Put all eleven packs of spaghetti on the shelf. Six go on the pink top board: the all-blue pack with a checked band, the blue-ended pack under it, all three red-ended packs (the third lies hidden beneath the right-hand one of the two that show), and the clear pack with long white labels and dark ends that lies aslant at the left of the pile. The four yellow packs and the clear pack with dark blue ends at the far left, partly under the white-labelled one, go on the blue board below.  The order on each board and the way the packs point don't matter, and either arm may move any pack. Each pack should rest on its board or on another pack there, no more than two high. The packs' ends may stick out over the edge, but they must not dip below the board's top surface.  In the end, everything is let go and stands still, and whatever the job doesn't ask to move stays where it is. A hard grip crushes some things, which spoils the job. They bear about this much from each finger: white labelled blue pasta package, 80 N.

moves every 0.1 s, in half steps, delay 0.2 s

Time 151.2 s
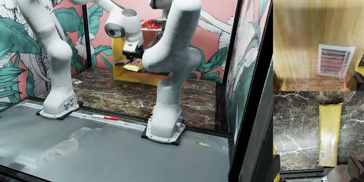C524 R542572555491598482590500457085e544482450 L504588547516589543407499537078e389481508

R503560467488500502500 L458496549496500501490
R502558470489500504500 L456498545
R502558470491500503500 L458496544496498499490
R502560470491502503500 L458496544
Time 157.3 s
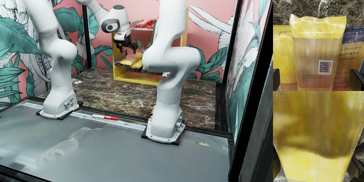C524 R542646528483586452591496459085e539485508 L485587610514591540406500533085e396479520

R500500500500500500490 L434502474492500503500
R501502497502500499494 L429506485492500503500
R501502497501500497487 L428508494492500503500
R502504495499500498490 L428512495492500503500
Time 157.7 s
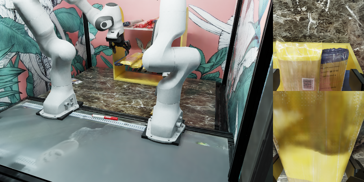C524 R542645529482586452591496459075e539485508 L472586602512594533406500533085e384481510

R502504495499500498460 L431510497494500502500
R502504495499500498460 L431510497494500502500
R502502495499500498460 L444508496494500502500
R502502495 L457506498
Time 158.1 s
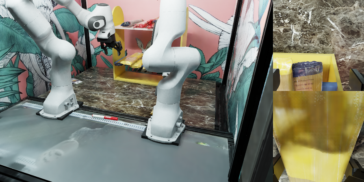C524 R542645529482586453591496458073e539485508 L458588601510595528406500533085e376483505

R502492495 L480502498
R502480495 L491500499
R501458497
R500442500
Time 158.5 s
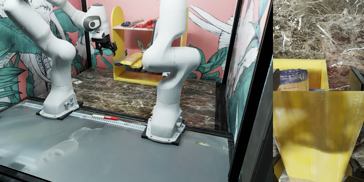C524 R542644529482586452591496458073e539484506 L451589601510596526406501533085e372485502

R499458498
R501470496
R502474495
R502464499
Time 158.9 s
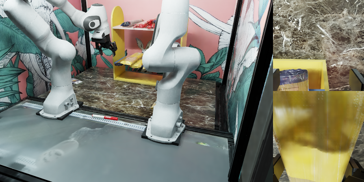C524 R542636529482586453591496458073e541481496 L451589601510596526406500534085e372485502

R500466500
R501480496
R501486496
R501484497
